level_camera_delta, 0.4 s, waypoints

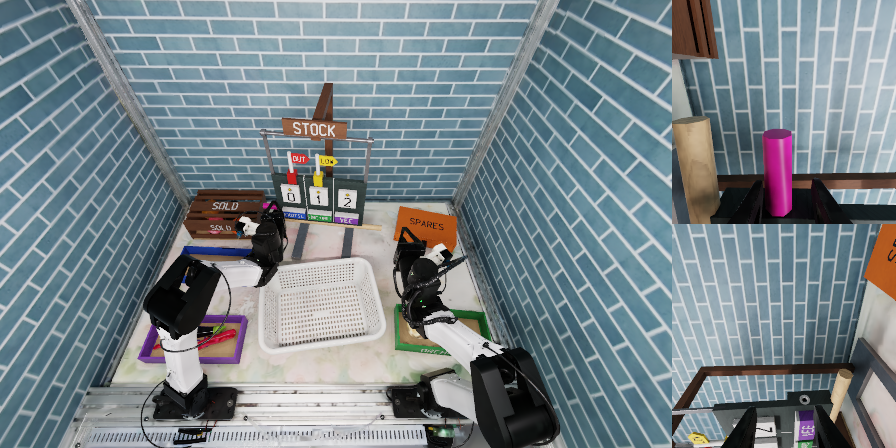R 198 649 504, -1 1 100, 0 100 -1, 40. L -193 675 635, -11 -2 99, -1 -100 -2, 35. Camera 893, 0 76 64, 100 -1 0

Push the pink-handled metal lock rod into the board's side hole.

R500500500500500500499 L482507469498493501501
